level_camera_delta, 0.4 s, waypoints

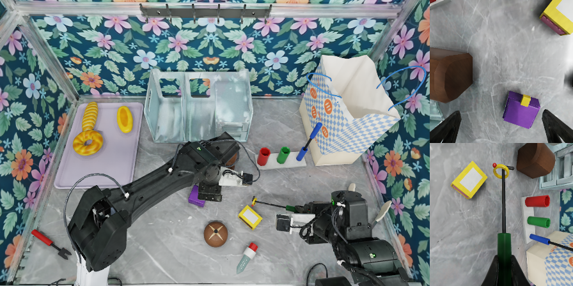R 241 699 215, -29 76 58, 7 -59 80, 14. L 12 753 323, 16 97 19, -11 21 -97, 90. Camera 853, 1 85 53, 100 -1 0

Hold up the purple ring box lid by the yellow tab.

R500500500500500500486 L483517477483516518501
